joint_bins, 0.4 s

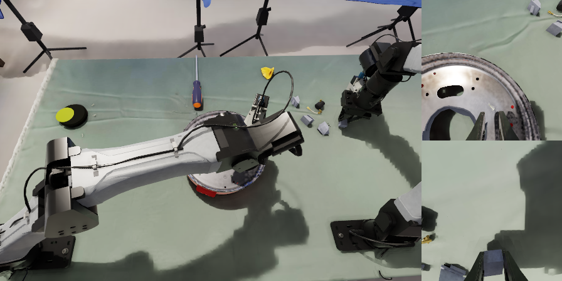R joints -6 112 76 -57 0 13, 338 -460 23, -5 0 -100, -32 -95 2, 23. L joints -74 144 136 -55 -27 -46, 237 -117 97, 55 -26 -79, -37 -93 5, 17. Camera -9 12 589, 45 -5 -89, -5 -100 3

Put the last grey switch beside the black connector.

128 128 128 128 128 128 0 128 128 128 128 127 128 52
